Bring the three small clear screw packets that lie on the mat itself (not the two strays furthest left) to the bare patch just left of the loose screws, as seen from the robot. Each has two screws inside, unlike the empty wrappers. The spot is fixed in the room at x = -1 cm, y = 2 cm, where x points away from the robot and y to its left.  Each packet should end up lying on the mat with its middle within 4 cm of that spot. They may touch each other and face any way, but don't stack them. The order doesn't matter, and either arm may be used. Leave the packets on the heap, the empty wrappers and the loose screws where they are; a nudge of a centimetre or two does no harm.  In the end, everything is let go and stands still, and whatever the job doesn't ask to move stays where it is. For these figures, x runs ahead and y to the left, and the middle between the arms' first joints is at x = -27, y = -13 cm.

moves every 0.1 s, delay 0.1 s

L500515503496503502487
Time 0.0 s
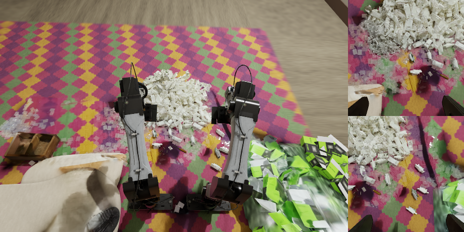C555 R556671369500589545600501498092 L468671367499586550600503498092

L499530505493507504487
L499527505494507504494
L499530506494508505487
L499532508495509505487
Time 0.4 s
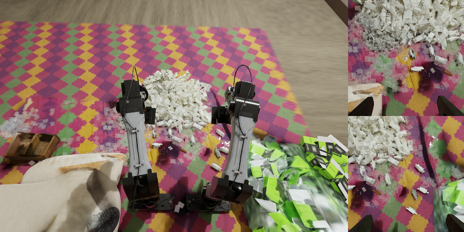C555 R556671369500589545600501498092 L468681368499590544600505492070

L499539508493509505493
L499542508492510505487
L499543509492510505487
L499543508492510505494
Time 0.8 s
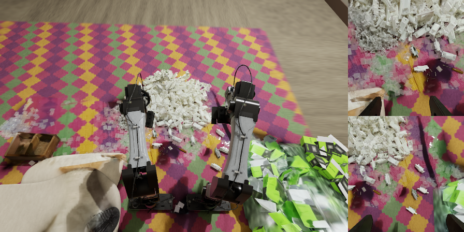C555 R556671369500589545600501498092 L467693371499593537598507484055

L499543508492510505487
L499543508492511505487
L499543507492511504493
L499543507492511504491
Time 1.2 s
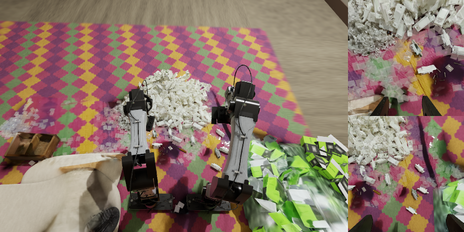C555 R556671369500589545600501498092 L467708373499596529596509474042

L500543507492511504491
L500543507492511504495
L500541505493510503500
L499536504493509503500
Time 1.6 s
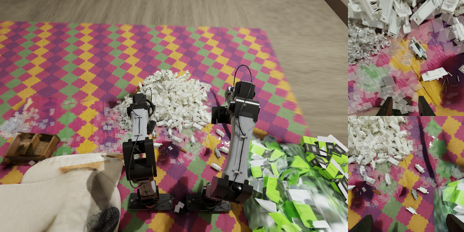C555 R556671369500589545600501498092 L467722376499598521593509465033

L499530503494509502500
L500524504495508502500
L500520503496507502500
L501513503498505501500
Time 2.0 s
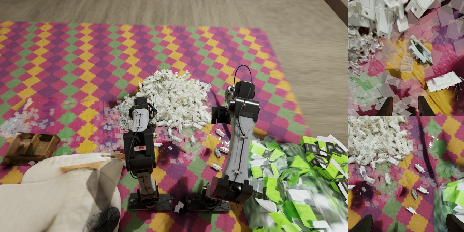C555 R556671369500589545600501498092 L466730377498599515590508458033

L501511502497505501500
L501510502497505501500
L500511503497506501500
L500510504497506501500
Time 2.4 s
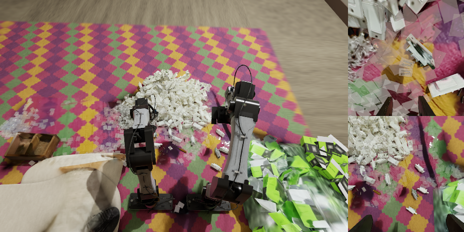C555 R556671369500589545600501498092 L466733377498599511589506455033

L500509505497506501500
L500508506498506501500
L500505508499505501500
L500500509501504501500
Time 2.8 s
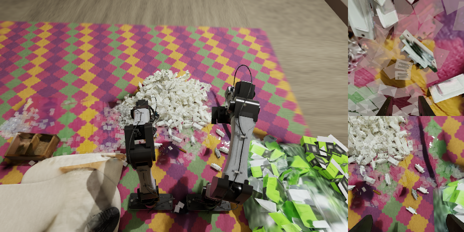C555 R556671369500589545600501498092 L466737376499600506587504451033

L500498509502503501500
L500496510502502501500
L500496510502502501500
L500496510502502501500
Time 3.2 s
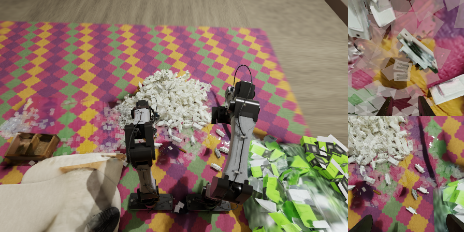C555 R556671369500589545600501498092 L466738376498600506586504449033

L499496509
L499497506
L500498503
hold
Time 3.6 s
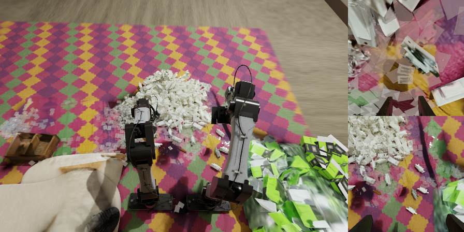C555 R556671369500589545600501498092 L466737378498600507585506448033

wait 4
L501508502
L501516504498499500500
L501522504497499500500
L500522502496499500500
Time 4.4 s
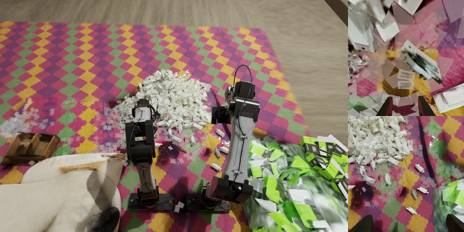C555 R556671369500589545600501498092 L467741379498600505585504448033

L500513501
L500506502
L500502502
hold
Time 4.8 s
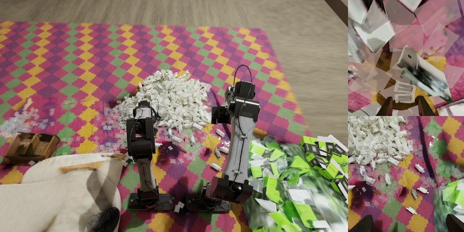C555 R556671369500589545600501498092 L466744379498600502585503447033

hold
L500501501501499500495
L500501500500499500495
L500501499500499500492
L500501499500499500492
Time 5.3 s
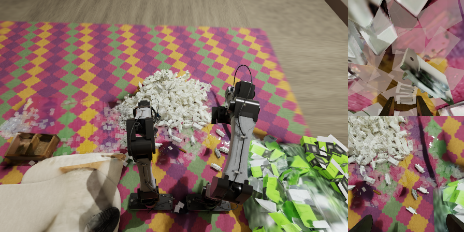C555 R556671369500589545600501498092 L466744380498600504585504448024

L500501499500499499492
L500501498499500499492
L500501498499500500495
L499501498499500500492
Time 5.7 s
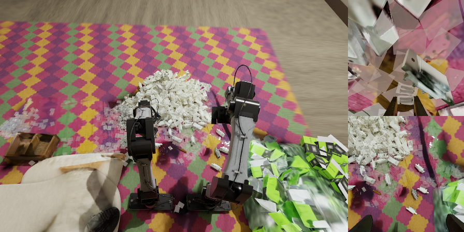C555 R556671369500589545600501498092 L466744380498600504585504448020

L499501498499500500495
L500501498499500500495
L500496498501500500506
L500490498
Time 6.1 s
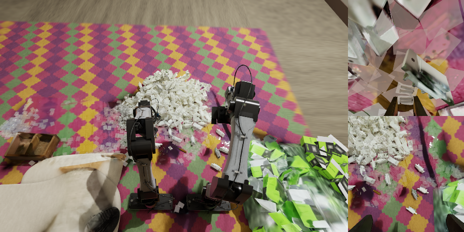C555 R556671369500589545600501498092 L466744380498600504585504448020

L500483498504500500500
L500475500506500501500
L500476500506500501500
L500482500505500501500
L500489499
L500491498
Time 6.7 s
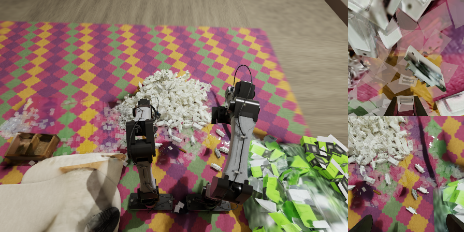C555 R556671369500589545600501498092 L466740380497600507585506448021

L500491497
L500491498
L500493498
L500497497
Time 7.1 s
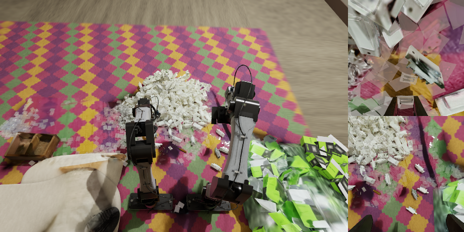C555 R556671369500589545600501498092 L466738380497599510585508449021

L500500497
L500501498
hold
hold
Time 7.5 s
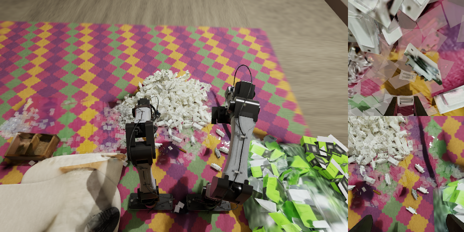C555 R556671369500589545600501498092 L466738380497599510585508449021

hold
L500499495499508500500
L501497491499517501500
L501496485499524501500
L501495482499528501500
L501496476499530501500
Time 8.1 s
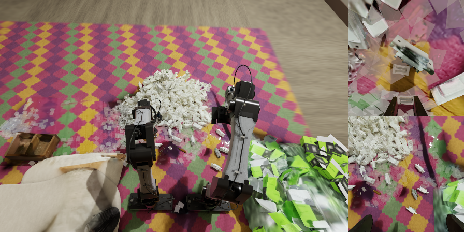C555 R556671369500589545600501498092 L467737374498600508573507432020

L502498472499531501500
L501500469499532501500
L500502470499531501500
L499502481500523501500
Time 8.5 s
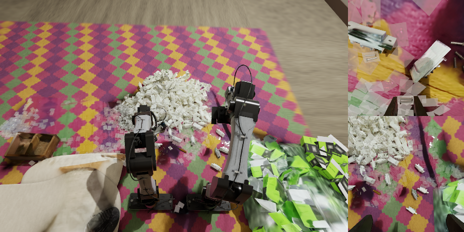C555 R556671369500589545600501498092 L467736365499600507554506416021

L499505484500522501500
L499507485499521501500
L498508487499520500500
L497508492500520500500
